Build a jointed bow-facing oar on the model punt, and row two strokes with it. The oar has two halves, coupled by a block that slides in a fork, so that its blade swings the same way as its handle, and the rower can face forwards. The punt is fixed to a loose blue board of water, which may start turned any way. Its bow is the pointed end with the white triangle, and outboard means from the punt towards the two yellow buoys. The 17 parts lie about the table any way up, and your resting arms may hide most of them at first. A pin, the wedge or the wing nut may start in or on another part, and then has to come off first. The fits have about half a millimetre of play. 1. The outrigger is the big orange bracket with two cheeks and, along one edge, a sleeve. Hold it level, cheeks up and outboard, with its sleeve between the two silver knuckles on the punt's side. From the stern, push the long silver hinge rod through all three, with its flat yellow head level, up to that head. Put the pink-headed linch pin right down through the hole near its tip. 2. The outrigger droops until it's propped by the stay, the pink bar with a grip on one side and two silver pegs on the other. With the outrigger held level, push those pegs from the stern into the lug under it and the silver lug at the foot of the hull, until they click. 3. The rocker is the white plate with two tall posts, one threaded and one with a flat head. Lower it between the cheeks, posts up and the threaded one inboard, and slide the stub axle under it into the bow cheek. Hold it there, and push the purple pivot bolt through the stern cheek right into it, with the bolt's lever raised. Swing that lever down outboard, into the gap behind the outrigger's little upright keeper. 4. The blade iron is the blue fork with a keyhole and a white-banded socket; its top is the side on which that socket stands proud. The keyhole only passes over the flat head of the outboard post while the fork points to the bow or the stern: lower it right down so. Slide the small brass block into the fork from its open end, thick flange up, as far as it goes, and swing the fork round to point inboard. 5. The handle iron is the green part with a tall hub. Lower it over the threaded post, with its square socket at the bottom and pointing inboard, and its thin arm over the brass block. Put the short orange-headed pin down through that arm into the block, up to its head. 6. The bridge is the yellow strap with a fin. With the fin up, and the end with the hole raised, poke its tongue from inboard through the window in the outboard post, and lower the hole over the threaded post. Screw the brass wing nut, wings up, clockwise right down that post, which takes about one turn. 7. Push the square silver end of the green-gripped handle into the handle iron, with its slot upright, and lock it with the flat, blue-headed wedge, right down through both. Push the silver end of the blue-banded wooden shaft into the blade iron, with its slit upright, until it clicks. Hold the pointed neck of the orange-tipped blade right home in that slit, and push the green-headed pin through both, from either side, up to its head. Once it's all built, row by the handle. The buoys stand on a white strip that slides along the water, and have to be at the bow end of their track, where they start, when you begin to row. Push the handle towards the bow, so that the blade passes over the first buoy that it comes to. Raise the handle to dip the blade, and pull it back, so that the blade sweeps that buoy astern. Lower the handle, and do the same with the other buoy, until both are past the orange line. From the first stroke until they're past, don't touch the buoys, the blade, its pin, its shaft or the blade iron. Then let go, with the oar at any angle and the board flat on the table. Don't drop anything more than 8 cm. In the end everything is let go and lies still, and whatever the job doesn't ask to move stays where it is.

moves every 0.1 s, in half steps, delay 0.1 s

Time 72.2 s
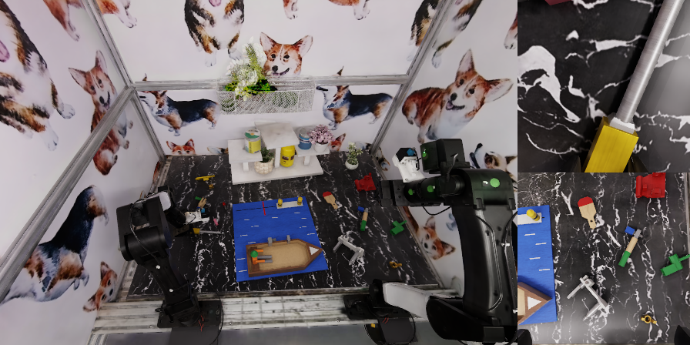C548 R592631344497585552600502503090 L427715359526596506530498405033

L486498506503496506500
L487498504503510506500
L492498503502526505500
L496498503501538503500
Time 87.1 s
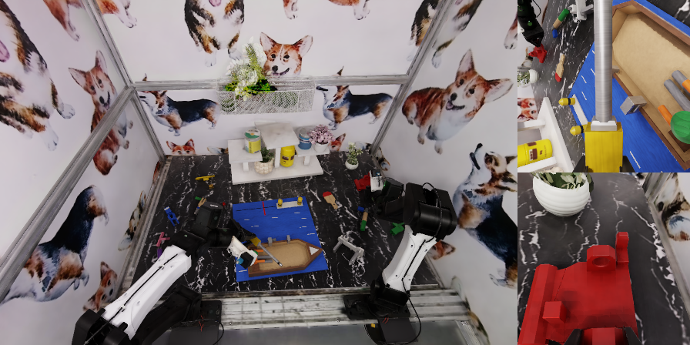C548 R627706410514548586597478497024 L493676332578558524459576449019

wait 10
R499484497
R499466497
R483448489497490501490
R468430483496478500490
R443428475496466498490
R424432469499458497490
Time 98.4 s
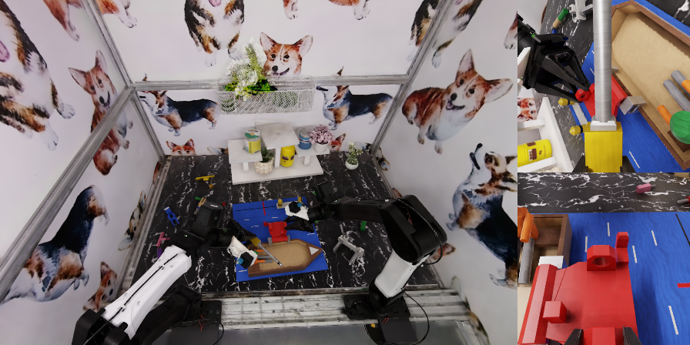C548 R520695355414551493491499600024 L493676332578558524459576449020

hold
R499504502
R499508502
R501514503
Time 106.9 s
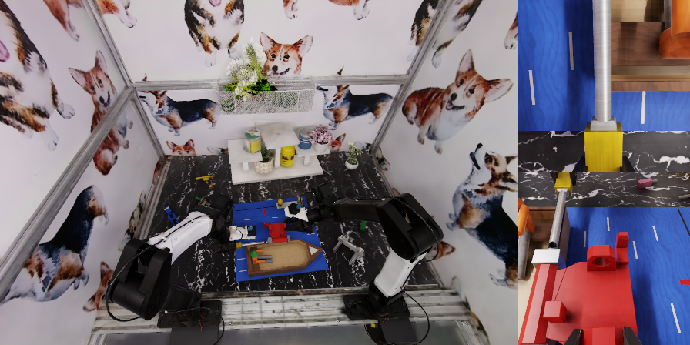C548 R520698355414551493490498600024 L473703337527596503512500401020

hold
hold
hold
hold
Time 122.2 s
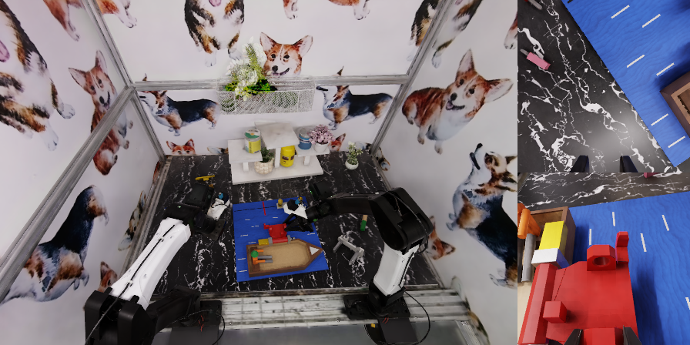C548 R521700356415551484490514598024 L460680343519593532592495461022

L440504493500442500500
L439506495500442500500
L439508495502442501500
L440508498504444500500
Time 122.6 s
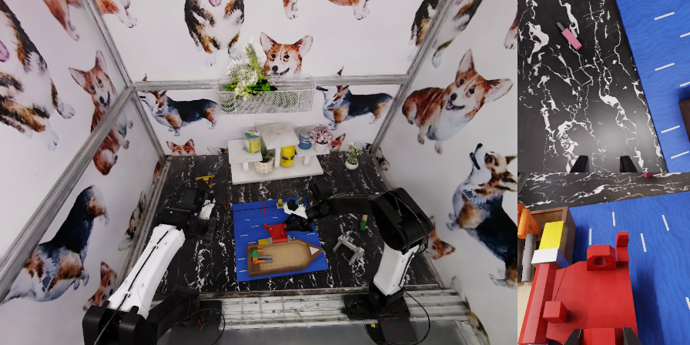C548 R521700356415551484490514598024 L452681342512593536599492488022

L441508501506444501500
L442508503507444499500
L444510504509442500500
L442512503509442500500
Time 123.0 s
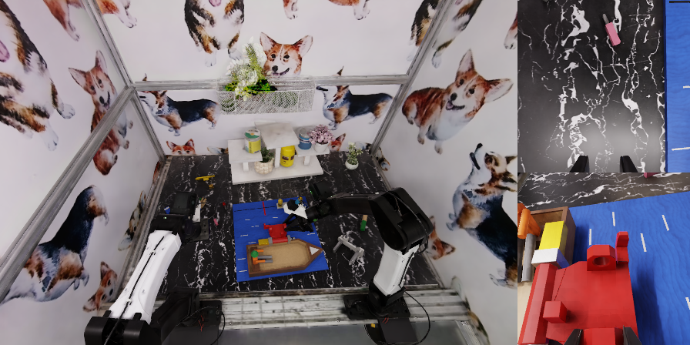C548 R521700356415551484490514598024 L444683342504592539598490515022

L442512503512442499500
L441510505512442499500
L441510505513442500500
L441508505513444500500
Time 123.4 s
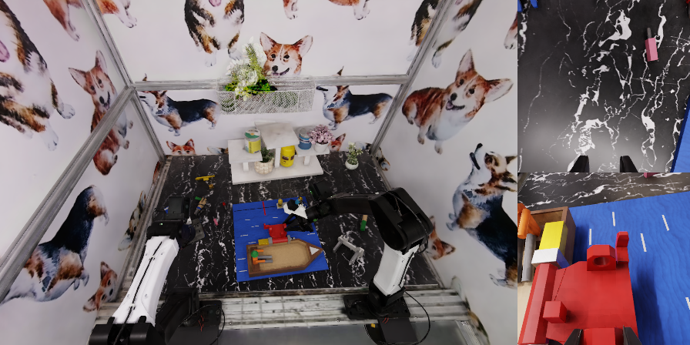C548 R521700356415551484490514598024 L437686342496591542590486540022

L441510505513442500500
L441508505513442500500
L441508505515442501500
L438508506515442501500
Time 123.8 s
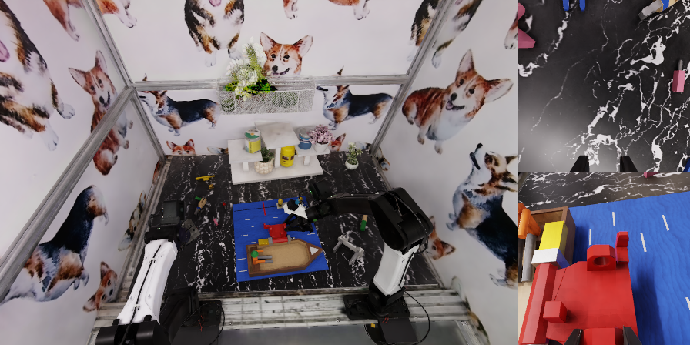C548 R521700356415551484490514598024 L430689342487589543576481562022

L438510506517442502500
L438510506517442502500
L439512504517442502500
L438510506517442502500
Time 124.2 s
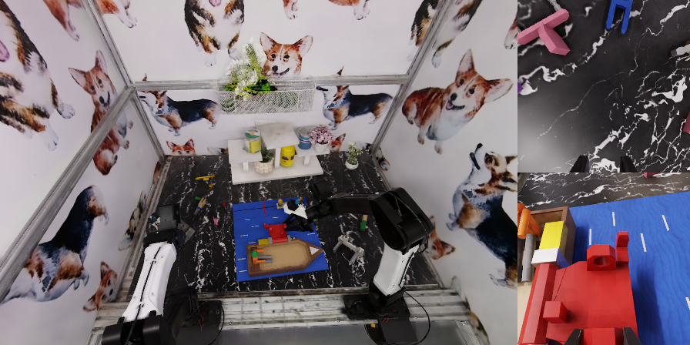C548 R521700356415551484490514598024 L423692343478587544556474579022

L438514506517442502500
L440516507517442502500
L440516507519442503500
L442516508519444503500
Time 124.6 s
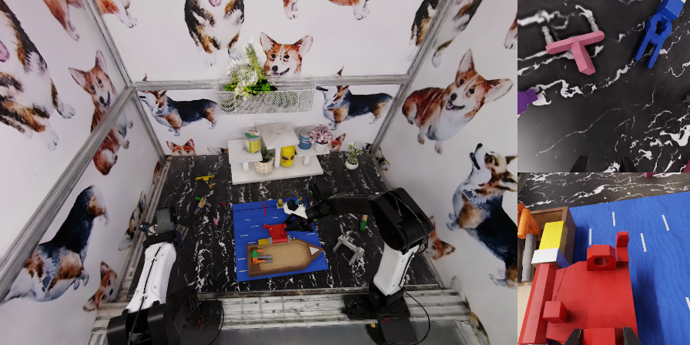C548 R521700356415551484490514598024 L416696343469585543533467589022

L454508505515456506500
L459506505513462505500
L463504506512464506500
L464510504511466506500
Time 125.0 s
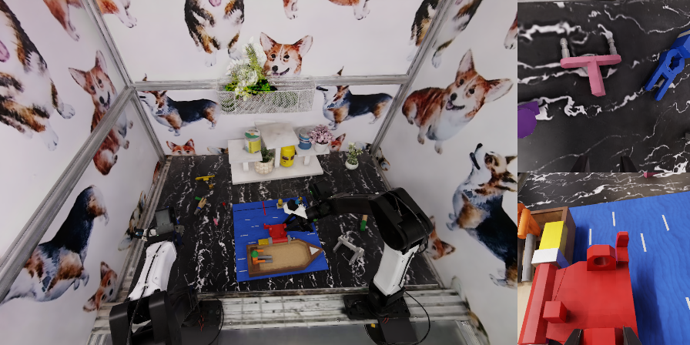C548 R521700356415551484490514598024 L412698345463583543515460590022

L469508499508472506500
L470506500507474508500
L472506501507474508500
L472510501505472507500
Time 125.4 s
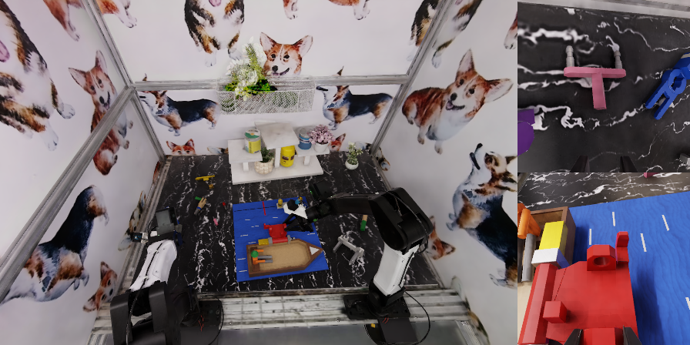C548 R521700356415551484490514598024 L409700346459581542505456590022

L475510500505474507500
L479504498504480509500
L482500495503486508500
L485496494500490509500
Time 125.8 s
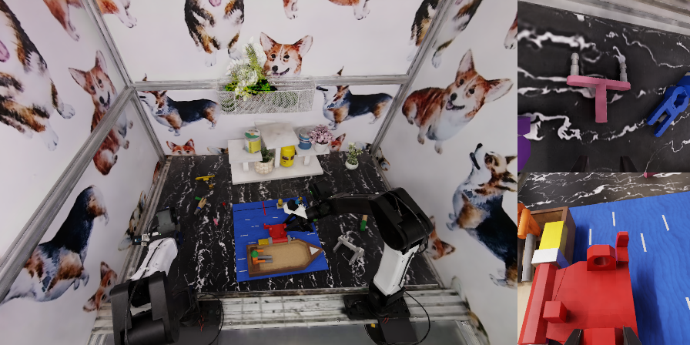C548 R521700356415551484490514598024 L407702347456580540497454588022

L488498494498492508500
L489498492497494510500
L489498492495494509500
L490500493496496507500
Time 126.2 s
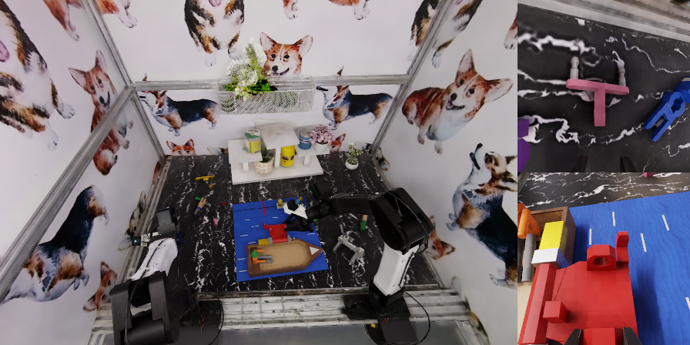C548 R521700356415551484490514598024 L406702346454579540495453588022

L494500495497498505500
L497500496
hold
hold
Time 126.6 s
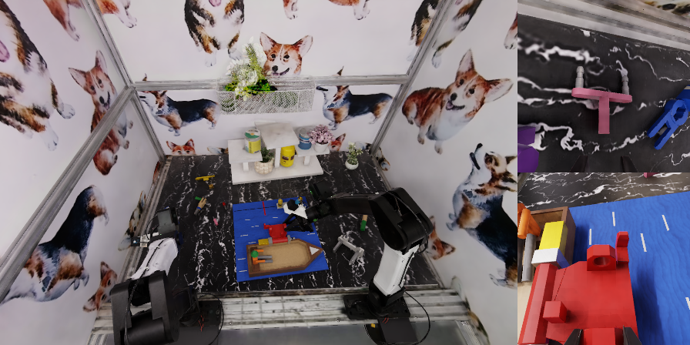C548 R521700356415551484490514598024 L405702346451579538495454589022

hold
hold
L494514508
L486526513
L483532516
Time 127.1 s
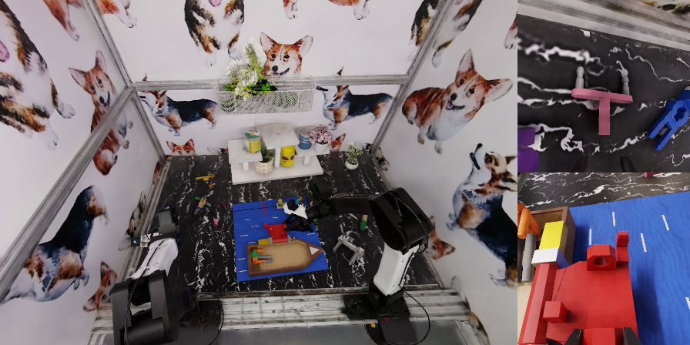C548 R521700356415551484490514598024 L405703346451579538495454589022

L482526518
L483516520
L485512519
L490510515
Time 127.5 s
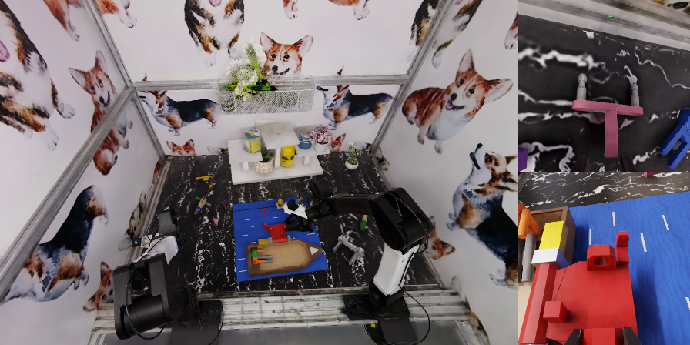C548 R521700356415551484490514598024 L403708348451579537495455589022

L491510513
L491512513
L489514512
L490514511
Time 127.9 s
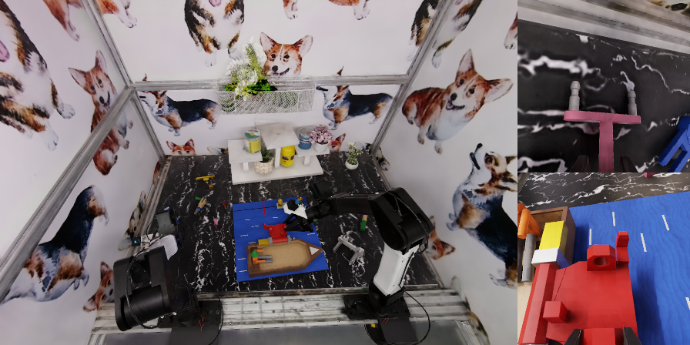C548 R521700356415551484490514598024 L401709349450578537495454589022

L494510508
L498504508
L500504504
L501504503
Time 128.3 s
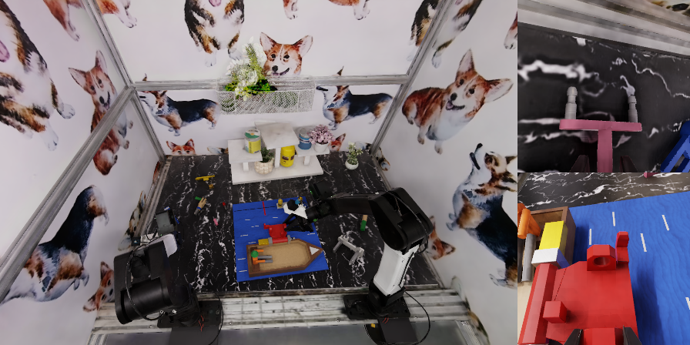C548 R521700356415551484490514598024 L400710350450578538495454589022

L501504503
L502504501
L500504500
hold
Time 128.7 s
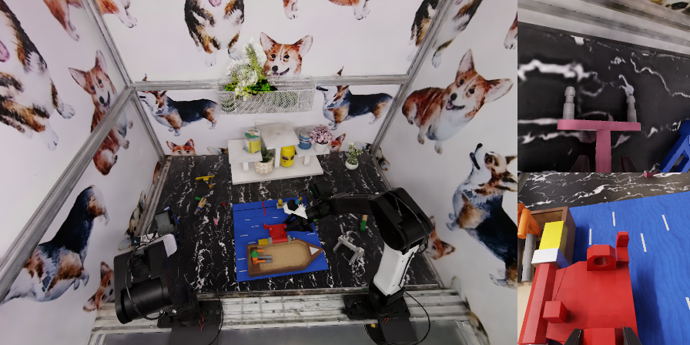C548 R521700356415551484490514598024 L400710350451578539496454588022

hold
hold
hold
hold
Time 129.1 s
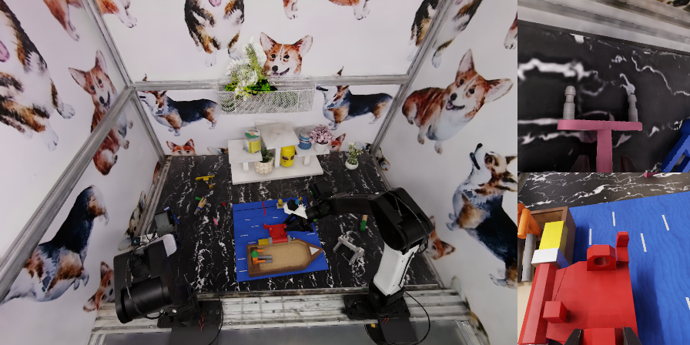C548 R521700356415551484490514598024 L400711350452579539496454589022

hold
L500500500499500502478
L500500500499500502478
L500500500499500502493
L500500500500500500493
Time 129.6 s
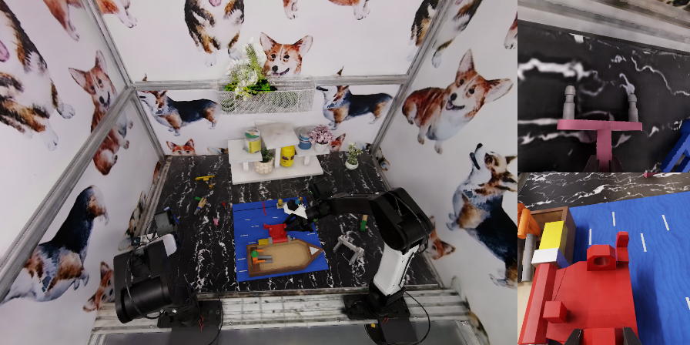C548 R521700356415551484490514598024 L400711350452579539496454589008

L500500500499500502493
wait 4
R501496498509500500490 L498482499
R501492498519500503490 L498464499
R499488497528500503490 L504450500496512500493
R499486497532500503490 L509438505493524501493
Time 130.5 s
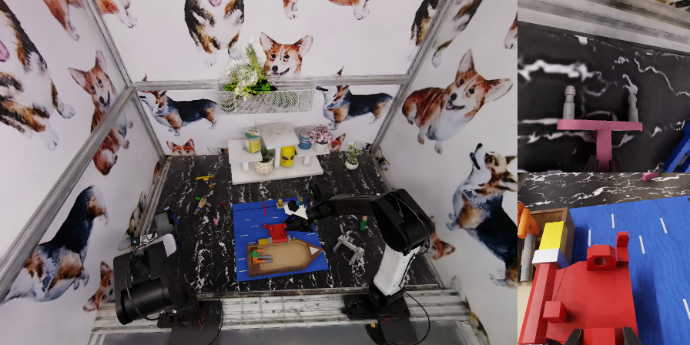C548 R521699355414550488490508599024 L400709349452579538497456590008

R498490499524500501490 L523444508491538500493
R498492499514500498490 L539460503488548498493
R497496501507500499490 L550472499486552497493
L555476502486554497493
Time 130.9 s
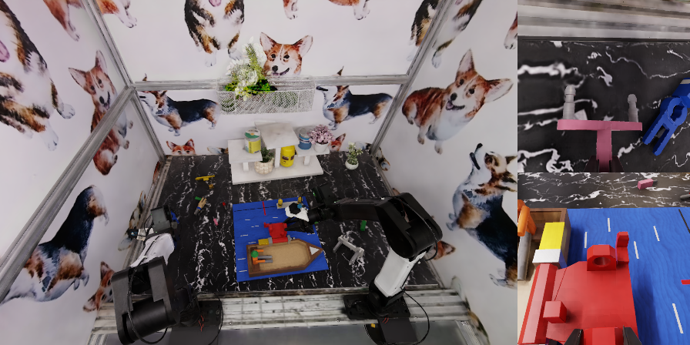C548 R521698355414550492490500600024 L404702349458581542514460591008

L560474507488556498493
L562472510491558500493
L562472510493558501493
L562472510493558501493
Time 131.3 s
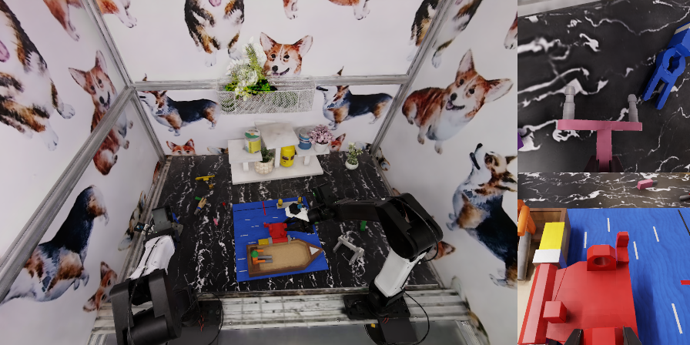C548 R521698355414550492490499600024 L412701349469584544537468587008

L562472510496558500493
L562472510496558500493
L562472510497558501493
L564472511499558502493
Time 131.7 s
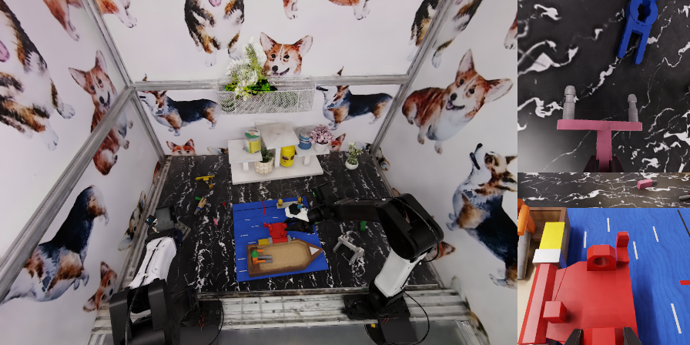C548 R521698355414551493490498599024 L420700349480586546559473576008

L564470511502558501493
L562470510503558499493
L562468510503558499493
L564468511504558500493
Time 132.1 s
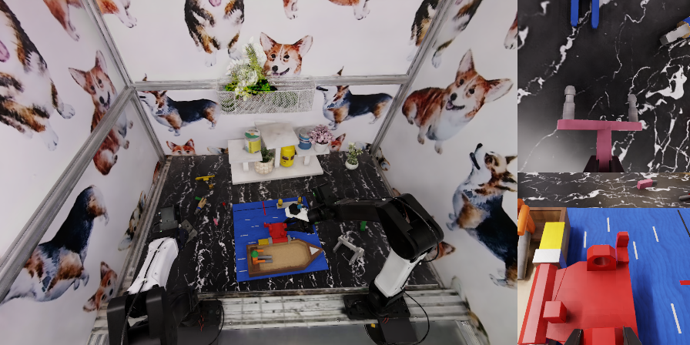C548 R521698355414551493490498599024 L428700349492588547578476558008

L567470510504560500493
L567472510507558499493
L565472509507558499493
L565472509508558497493
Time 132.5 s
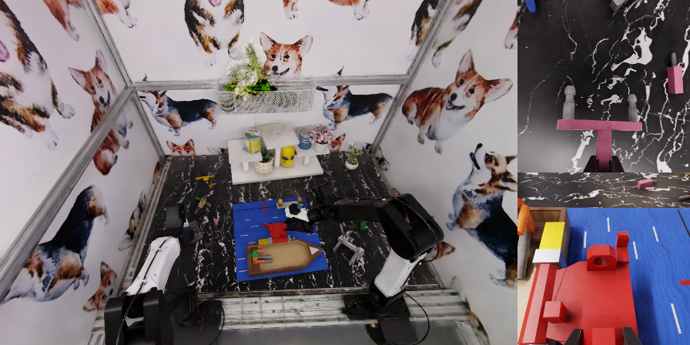C548 R521698355414551493490498599024 L436699348503589546591479535008

L567472510510558498493
L567474510511558497493
L570476509511558497493
L568478508511558497493
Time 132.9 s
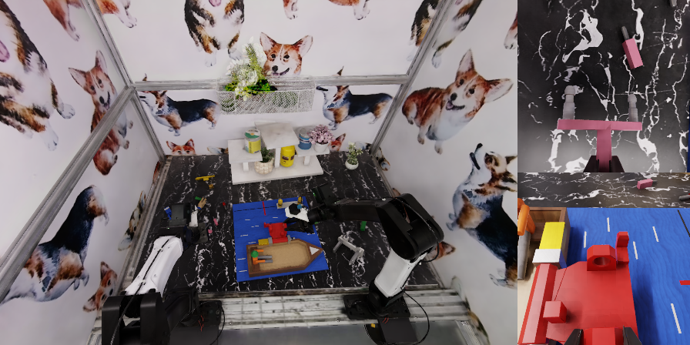C548 R521698355414551493490498599024 L444699348514588545598480509008

L570480509512558495493
L570480509512558495493
L569480511514558494493
L570478514517558493493
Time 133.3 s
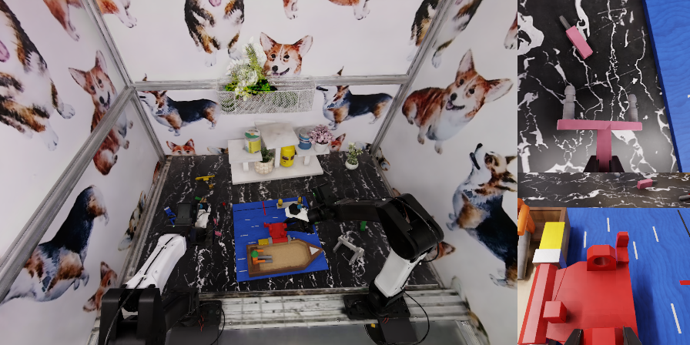C548 R521698355414551493490498599024 L453700347525588540597481482008

L571478515518558491493
L571478515521558491493
L573478516521558491493
L572478517522558489493
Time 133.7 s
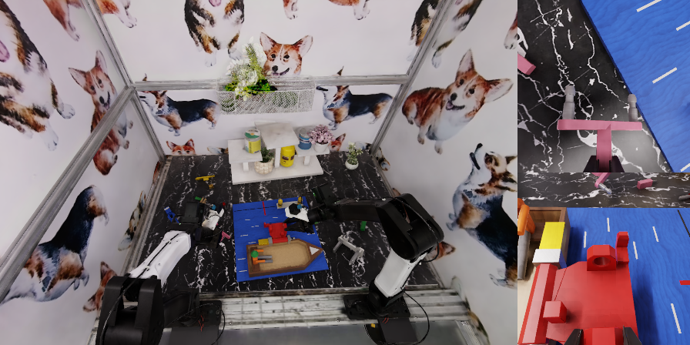C548 R521698355414551493490498599024 L461701347535587535588482457008

L573478516523558487493
L573478516523558487493
L576476515524558485493
L576476515524558483493
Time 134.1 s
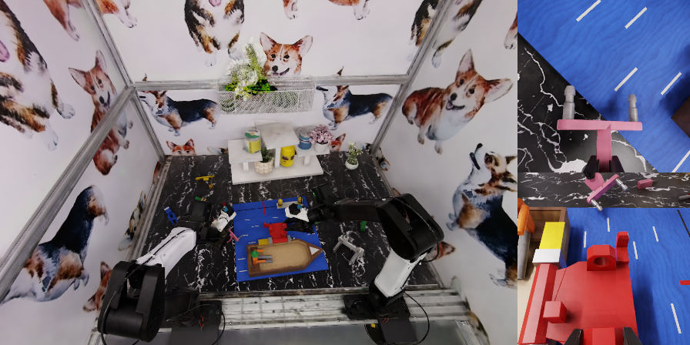C548 R521698355414551493490498599024 L469703347544585529573484434008

L576476515525558482493
L577478513525556482493
L577478513526556480493
L577478513526556480493
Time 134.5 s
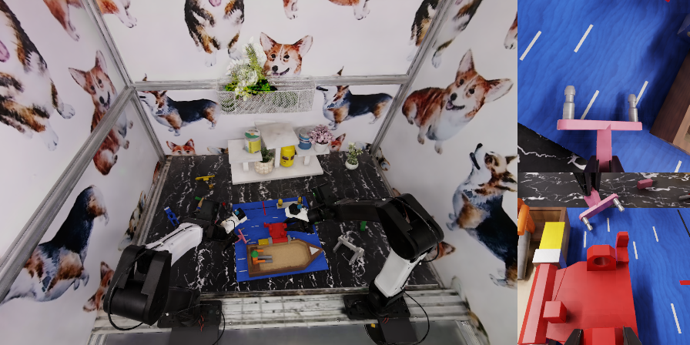C548 R521698355414551493490498599024 L478705346553582522553488416008

L572478513525554479493
L568476513525550479493
L558474510520540479493
L550476508517534480493
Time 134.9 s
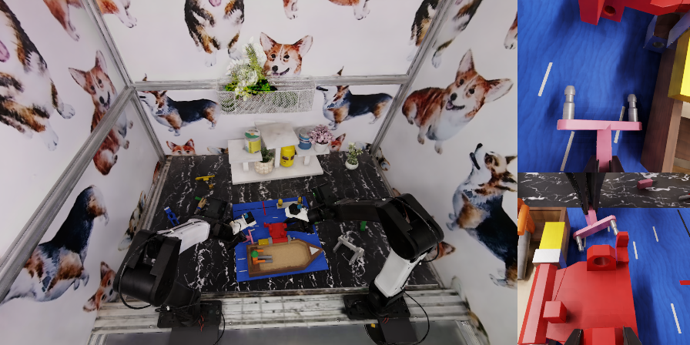C548 R521698355414551493490498599024 L485707347560579515533493406008

L545476508515530481493
L544478507512526481493
L536478505508520484493
L533482502508520484493
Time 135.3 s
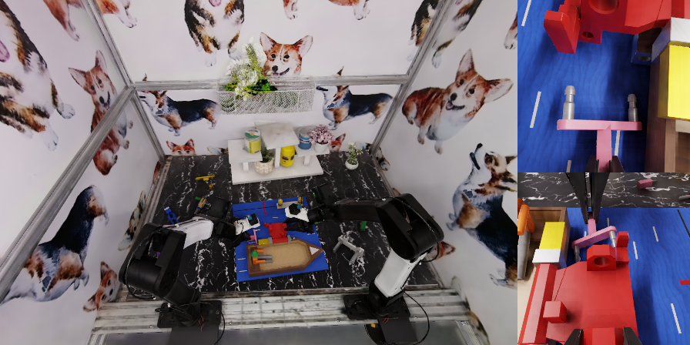C548 R521698355414551493490498599024 L488707348564576513523498403008

L533486502508520484493
L533490502508522484493
L530490500505518487493
L523488499501514489493
